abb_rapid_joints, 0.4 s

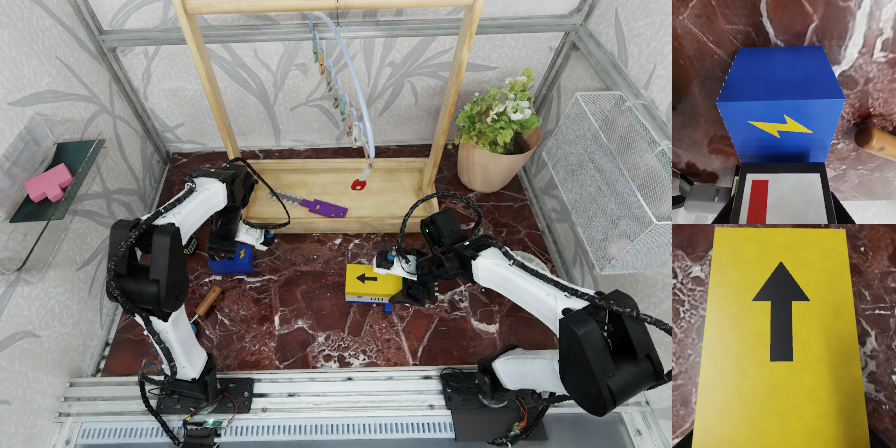R joints 24 74 41 -35 -32 -55, 212 -115 92, 8 61 -79, 99 -10 3, 72. L joints -10 105 79 -67 -19 78, 325 297 85, -1 32 -95, -100 0 1, 44. Camera -145 2 867, 56 1 -83, -2 -100 -3
T_ROB_R: MoveAbsJ [24.0,74.0,41.1,-35.1,-31.8,-55.0], vmax, fine, tool0;
T_ROB_R: g_MoveTo 72.5;
T_ROB_L: MoveAbsJ [-10.1,105.2,78.8,-67.4,-18.6,78.5], vmax, fine, tool0;
T_ROB_L: g_MoveTo 44.0;

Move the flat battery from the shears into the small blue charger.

T_ROB_R: g_MoveTo 31.1;
T_ROB_L: MoveAbsJ [-10.1,106.4,76.7,-64.3,-17.7,78.6], vmax, fine, tool0;
T_ROB_L: g_MoveTo 0.0;
